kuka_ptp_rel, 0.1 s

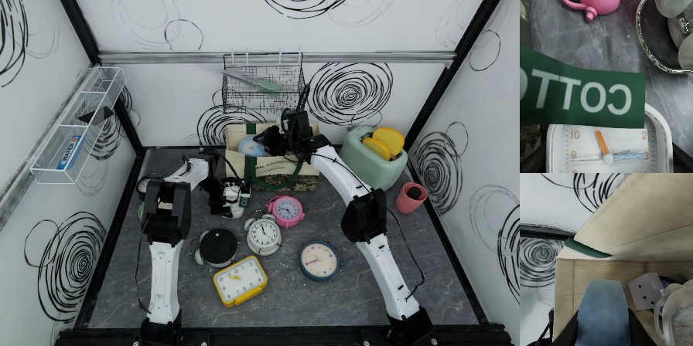R joints 25 152 151 -31 -28 58, 587 64 196, 48 75 -45, -1 -51 -86, 38. L joints -8 132 102 -56 25 86, 440 167 30, 0 -43 -90, -100 8 -4, 93. Camera -126 74 886, 64 -1 -77, -1 -100 0

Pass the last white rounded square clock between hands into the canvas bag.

R: PTP_REL {A1 0.42, A2 0.32, A3 0.76, A4 -1.20, A5 1.53, A6 -3.24}
R: GRIP(24.9)
L: GRIP(93.6)
